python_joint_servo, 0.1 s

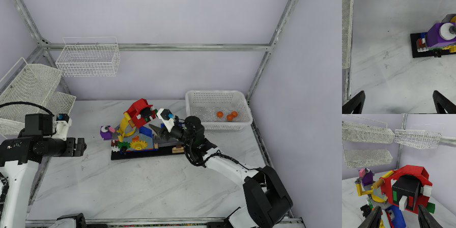R joints 33 86 54 29 -23 -10, 359 10 285, 55 83 -6, 83 -54 16, 50. L joints 7 63 79 -74 4 5, 249 323 267, 52 -1 -86, 0 -100 1, 93. Camera -120 -41 891, 65 -2 -76, -2 -100 1
right.servo_j([0.576, 1.505, 0.936, 0.505, -0.408, -0.176])
right.gripper.move(0.050)
left.servo_j([0.117, 1.108, 1.382, -1.300, 0.065, 0.093])
left.gripper.move(0.093)

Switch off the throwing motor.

right.servo_j([0.549, 1.453, 0.885, 0.486, -0.400, -0.174])
right.gripper.move(0.051)
left.gripper.move(0.094)
